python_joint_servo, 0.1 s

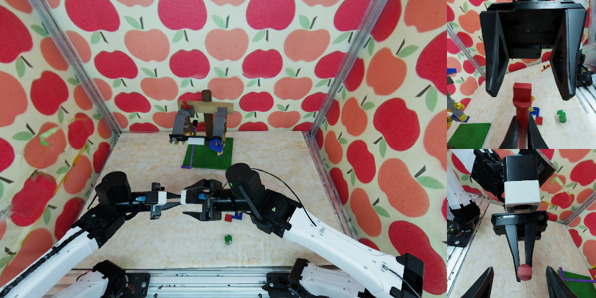R joints 53 68 61 -15 -28 -33, 167 42 309, 14 93 -33, 93 -2 36, 59. L joints -24 54 36 3 58 34, 186 67 272, 12 -98 -13, -92 -7 -37, 11. Camera -59 -56 798, 65 0 -76, 0 -100 0
right.servo_j([0.919, 1.182, 1.064, -0.262, -0.481, -0.568])
right.gripper.move(0.059)
left.servo_j([-0.415, 0.937, 0.622, 0.049, 1.020, 0.602])
left.gripper.move(0.011)

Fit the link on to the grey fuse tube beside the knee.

right.servo_j([0.917, 1.182, 1.067, -0.243, -0.478, -0.558])
right.gripper.move(0.060)
left.gripper.move(0.000)
